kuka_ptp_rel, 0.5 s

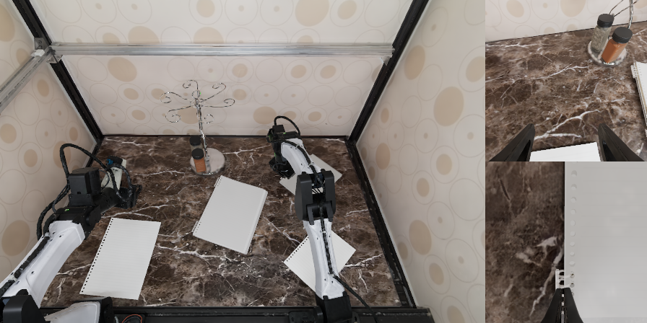R joints 11 148 133 -68 13 57, 522 -248 19, 15 -19 -97, -74 -67 2, 5. L joints 3 67 45 -15 13 9, 358 283 181, 78 -18 -60, -22 -98 1, 68. Camera -124 -57 886, 64 -2 -77, -1 -100 1

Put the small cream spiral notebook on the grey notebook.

R: PTP_REL {A1 1.37, A2 0.15, A3 12.50, A4 -12.07, A5 -0.48, A6 0.65}
R: GRIP(0.0)
